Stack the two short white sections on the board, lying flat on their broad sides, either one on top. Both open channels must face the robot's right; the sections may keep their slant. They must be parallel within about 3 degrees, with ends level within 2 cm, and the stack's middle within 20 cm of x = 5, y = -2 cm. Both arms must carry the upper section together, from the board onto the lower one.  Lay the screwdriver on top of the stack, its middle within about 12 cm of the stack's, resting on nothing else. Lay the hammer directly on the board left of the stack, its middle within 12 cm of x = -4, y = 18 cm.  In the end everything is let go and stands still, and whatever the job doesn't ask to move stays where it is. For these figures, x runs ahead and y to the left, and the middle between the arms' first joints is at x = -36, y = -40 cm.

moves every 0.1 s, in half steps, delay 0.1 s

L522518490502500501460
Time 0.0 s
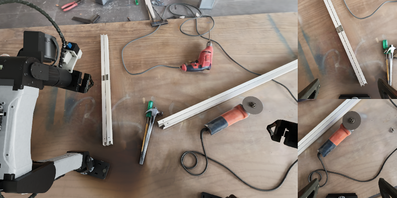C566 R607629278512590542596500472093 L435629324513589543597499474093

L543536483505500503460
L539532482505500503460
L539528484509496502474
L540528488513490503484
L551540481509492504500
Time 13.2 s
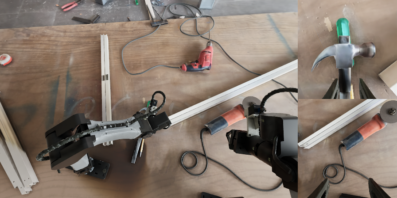C566 R575641277502589545599504489062 L496697309500587550595515473034

L489516507
L491512504
L490510503
L488510503
L490510501
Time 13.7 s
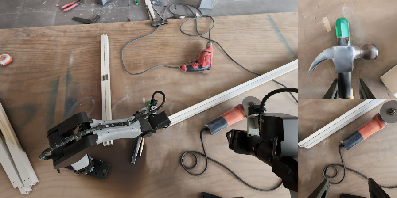C566 R575641277502589545599504489062 L496698309500587549595515473034

L494506502
hold
hold
hold
hold
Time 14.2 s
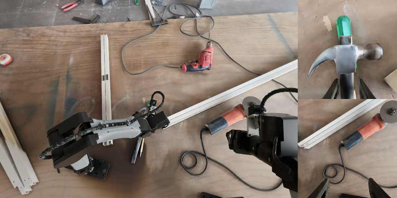C566 R575641277502589545599504489062 L495699310500587549595515472034

hold
L498500499499500502466
L498500501499500502466
L500500500500500500486
L499500498498500501486
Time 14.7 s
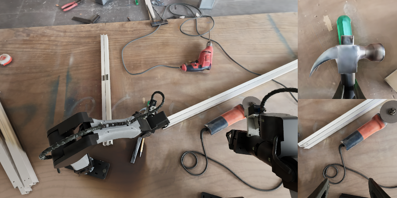C566 R575641277502589545599504489062 L495699310500587549595516473014

L500500500498500501486
L498476501
L498454501
L499434502
L501416504
L507420511507500494490
L512426515512500491490
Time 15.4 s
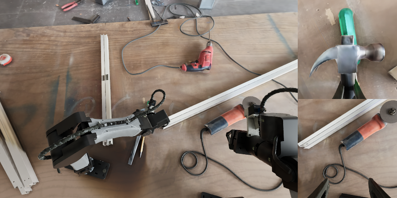C566 R575641277502589545599504489062 L492698308495590543594519471015

L520436522515500486490
L520440522517498485490
L524440523517498485490
L525440525516498483490
L523444523517498485490
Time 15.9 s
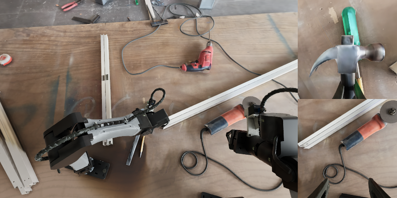C566 R575641277502589545599504489062 L492695307495590542594519470015

L518458520515498488490
L508480514511498495490
L503496510506498500490
L502502506
L503502503
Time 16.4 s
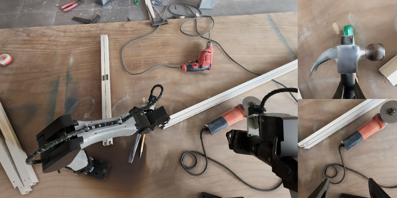C566 R575641277502589545599504489062 L494689309499588548595516472015

L505504503
L505504503
L504504501
L502504501
L500506500
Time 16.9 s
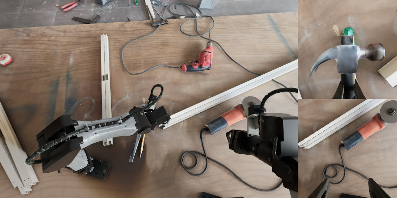C566 R575641277502589545599504489062 L494688310500587549595516472015

L498506501
L499506498
hold
hold
hold
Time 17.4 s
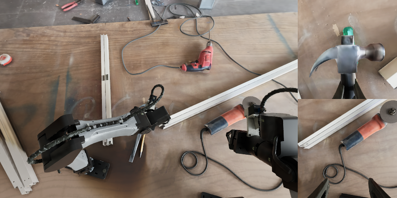C566 R575641277502589545599504489062 L494689310499587549595516472015

hold
R475510500502498499500 L476486510498498499490
R451518500502496501500 L452470521493496498490
R452520500 L451468519493496496490
R455526501504502501500 L436462517490498494490
R453526504506504500500 L433466511486502495490
R441530505509502502500 L425472507483504496490
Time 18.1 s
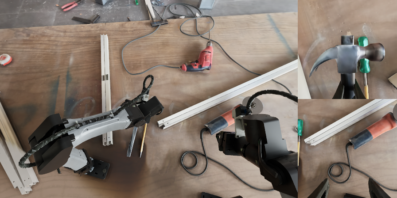C566 R565644277498590544600505495062 L487684317498587549597514480015

R437528506509502504500 L414486512483502498490
R440528507509506504500 L414496512485504500490
R440526509511506503500 L420502510485506498490
R439530512509506502500 L427506513487506497490
R439534514509506502500 L432506518490506494490
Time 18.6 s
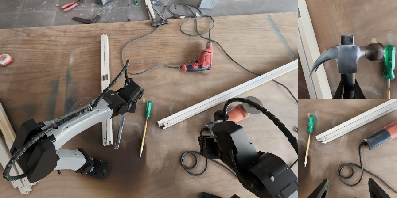C566 R551649276493588547600507501062 L469679325495589545598512487015

R439534514509504502500 L437508519492506492490
R439534512509504502500 L440508524494508491490
R437532512509504502500 L444506529497508488490
R437532512509504502500 L448502532499508488490
R437532512509504502500 L449504536500508485490
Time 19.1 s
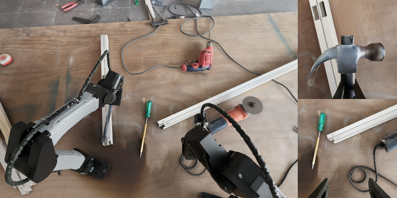C566 R536655276490587549600508505062 L452681332491591541599513493015

R437534512511502501500 L450504538500508485490
R437534510511502501500 L453506541500508485490
R437534510511502501500 L456508545500510485490
R435532511509502504500 L457506550500510485490
R435530513509502504500 L459496558504510484490
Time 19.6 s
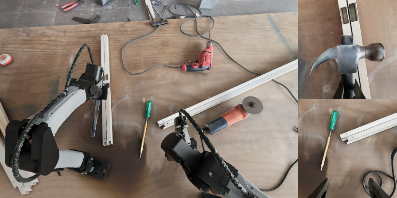C566 R522661276487585551599509509062 L435683339489592537599512499015

R435528513511502503500 L459490564509508485490
R431526512511500503500 L459488566509508485490
R429520514512500505500 L459492564509508485490
R425516515514500507500 L456494563508508483490
R424512518515500509500 L454494562508508483490
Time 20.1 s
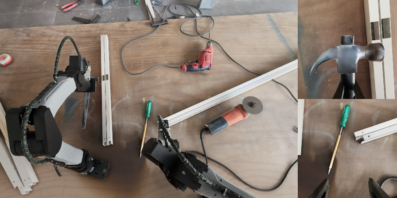C566 R508669276485585551599509513062 L420684348488593536599511505015

R425512515515500509500 L454492562509506485490
R425514515512500507500 L454492563509506485490
R425514513512500507500 L456494561509506485490
R423514514512498507500 L455496557508508483490
R425516513512498507500 L458512552506506484490
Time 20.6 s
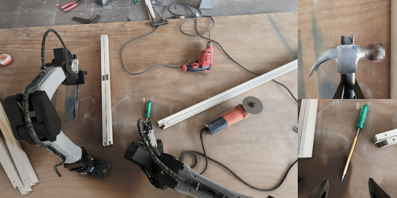C566 R493674277481582553598511518062 L404684359487592536599510511015

R425518513512498505500 L461526549506504482490
R427518513512500505500 L468536545506504482490
R433516511512500505500 L485544539506504484490
R444514508512500505500 L501542535511504485490
R455510510511500503500 L511532534513506486490
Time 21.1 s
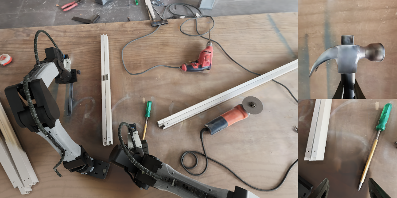C566 R479679277476580555597513523062 L391693364487594531598508517015

R463506510509502504500 L513524534515506486490
R468504510509502502500 L516522529515506486490
R479502507507502502500 L519516524513506486490
R487502507506502500500 L519516518512506484490
R495502505506504500500 L520516513511506485490
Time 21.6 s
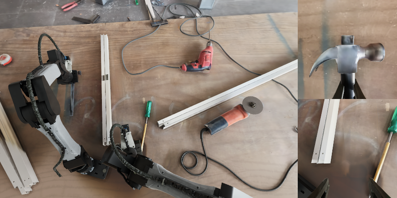C566 R473680278474579556596514524062 L390698367487593533598508517015

R497502505506504500500 L521522511509506485490
R497502505506504500500 L524526506509506485490
R497502505506504498500 L526528504506506484490
R499504504 L526526504506506484490
R501502504 L525518508509506485490
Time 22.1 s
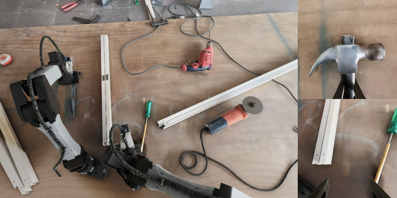C566 R472680278474577558596514524062 L390701367487593533598508517014

L523510509509506485490
L524508506509506485490
L524508506509506485490
L524508506508506483490
L524508506506506484490
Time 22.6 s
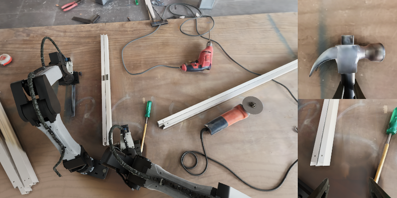C566 R473681279476577559596513523062 L390702368487593534598508518014

L524506504505506486490
L521504503503506489490
L517502502504504491490
L513500501502504493490
L506498500
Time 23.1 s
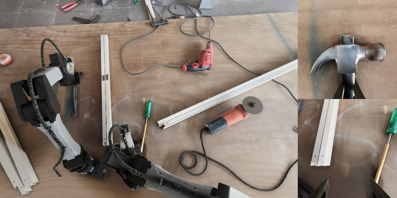C566 R473681279476577559596513523062 L392703368492593537599502516014

hold
hold
hold
hold
hold
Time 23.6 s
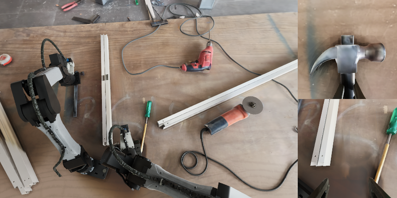C566 R473681279476577559596513523062 L393704368494593537599501515014

hold
L500498500500500500525
L500498500500500500525
L499498498499500502520
L498500492
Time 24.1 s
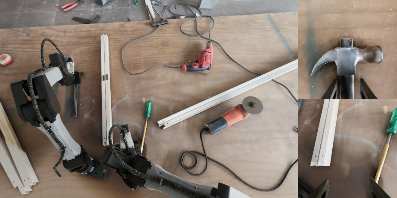C566 R473681279476577559596513523062 L393703369495592539599499515037

L497502490
L497502490
L499470490490498501500
L500438492485498500500
L528412489479498499500
L557408479470500497500
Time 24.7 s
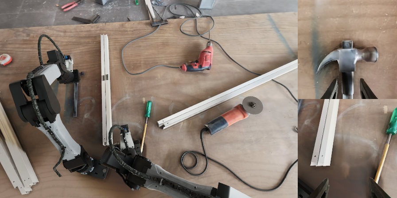C566 R473681279476577559596513523062 L392697370495593537599500515037

L587450461466500494500
L604494448461498494500
L600526439461496494500
L589530446464494497500
L584524456471492499500
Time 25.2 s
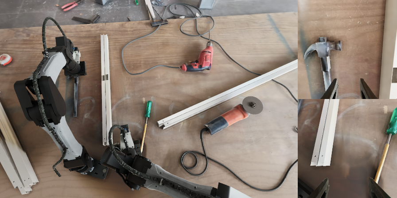C566 R473681279476577559596513523062 L409686369498597526599499512037

L581520462473492499500
L582520466475492500500
L573522471475492500500
L562528469475492500500
L550534470476492502500
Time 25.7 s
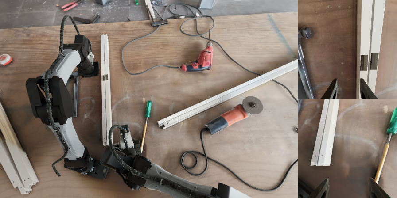C566 R473681279475577559596513523062 L426684365499598517599499512037

L532542471476492502500
L526544473476494504500
L521542476478494504500
L521538478480496503500
L520538480482496503500
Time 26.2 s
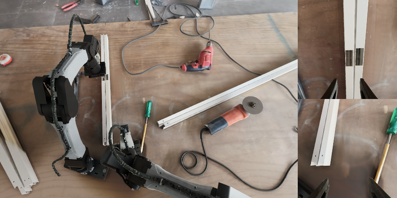C566 R473681279475577559596513523062 L434684364500599513599498514037

L518538481482496503500
L518538481482496503500
L520538480480498503500
L517538479483498505500
L511538480483498505500
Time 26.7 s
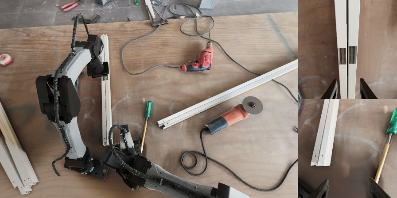C566 R473681279475577559596513523062 L437684364500599511599498515037

L503538481483498505500
L499538482485498504500
L498538484485498504500
L498538484485498504500
L498534484486498504500
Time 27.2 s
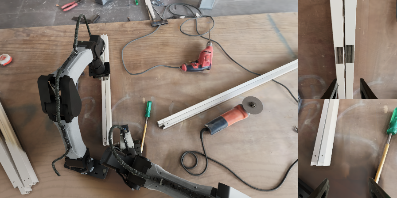C566 R473681279475577559596513523062 L438686363500600509599499515037

L499520488490500503500
L500506494
hold
hold
hold
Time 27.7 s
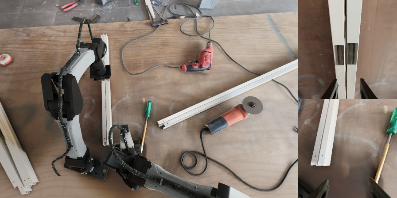C566 R473681279475577559596513523062 L438689361499600504599501515037

hold
L501510502504500501500
L501518504
L501526504506500500500
L501520504506500500500
L502520506506500500500
L502516508508500500500
L502518508508500500500
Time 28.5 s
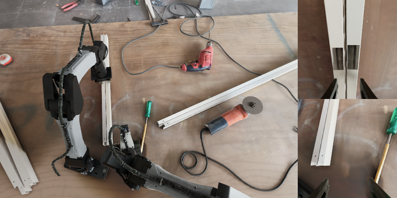C566 R473681279475577559596513523062 L438693361498600505599501515037

L502520506508500500500
L501516504506500500500
L501516502
L501516502
L501516502
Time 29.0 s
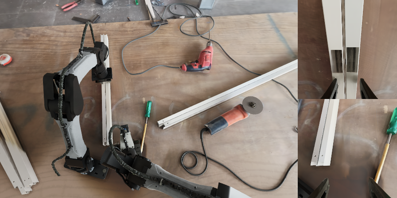C566 R473681279475577559596513523062 L438694361497600506599502515037

L501516502
L501516502
L501516502
L501516502
L501516502
L501516502
L501516502
L501516502
L501516502
L501516502
L496516501503500497540
L492516500503500497540
L489516497501500498536
L489510497501500498516
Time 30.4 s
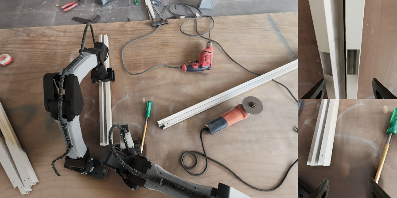C566 R473681279475577559596513523062 L438695361496600507599503515080

L491506498503500495508
L490502501
L492500500
L496498501
hold
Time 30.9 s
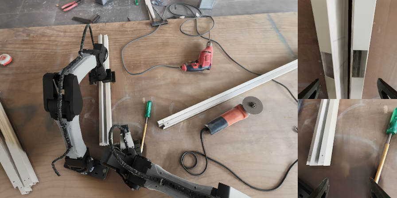C566 R473681279475577559596513523062 L437696361495600507599503516092

hold
L504500507
L507500513
L511500518
L509502518
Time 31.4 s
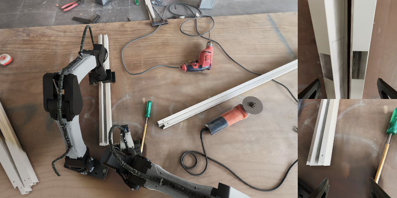C566 R473680279475577559596513523062 L437697361497600507599502515092

L512504522
L512508524
L514512523
L514510521
L514508513
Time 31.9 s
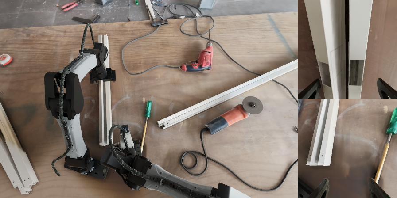C566 R473680279475577559596513523062 L437697364497600508599502515092

L513504511
L513502509
L511502510
L511502510
L511504510
L508504506
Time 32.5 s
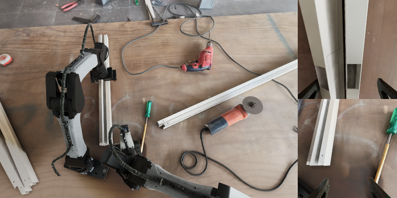C566 R473680279475577559596513523062 L438698365497600509599502515092

L505504503
hold
hold
hold
hold
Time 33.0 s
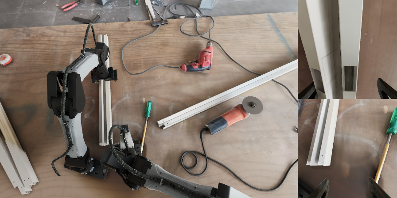C566 R473680279475577559596513523062 L439698365498600509599501515092

hold
L485496498
L472494497
L466490494
L461488494
L469486493
L480486493
L490486494
L492486494
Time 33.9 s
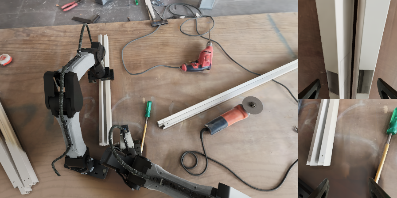C566 R473680279475577559596513523062 L434698366498600508599501517092

L503488495
L511490495
L516492498
L516494498
L516496498
L516496500
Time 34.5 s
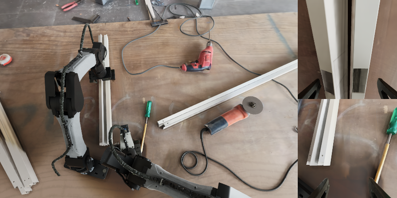C566 R473680279475577559596513523062 L436698365498600508599501515092

L515498500
L515500502
L511500501
L504500501
hold
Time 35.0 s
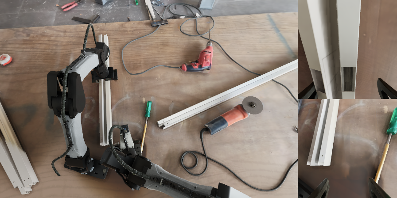C566 R473680279475577559596513523062 L439698365498600509599501515092

hold
hold
hold
hold
L498478492
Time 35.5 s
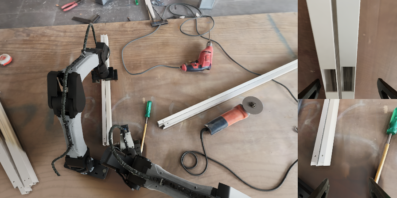C566 R473680279475577559596513523062 L439698365498600509599501515092

L496456485
L494446479
L494440477
L495442483504502501460
L495452487504502501460
L495466489502502499465
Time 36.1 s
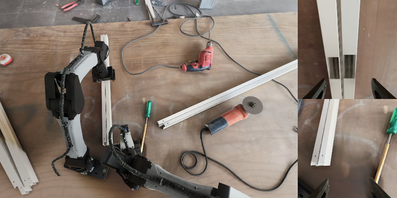C566 R473680279475577559596513523062 L439694363498600508599501515063

L496472491502502499485
L498472492502502499492
L498472494
L498474494
L499480498
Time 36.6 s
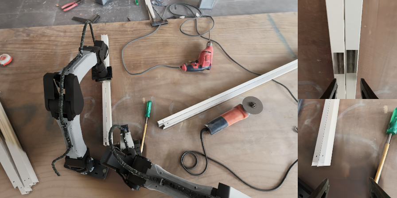C566 R473680279475577559596513523062 L439692362497600507599502515039

L499498498
L499518498
L499528498
L499528498
L500530500
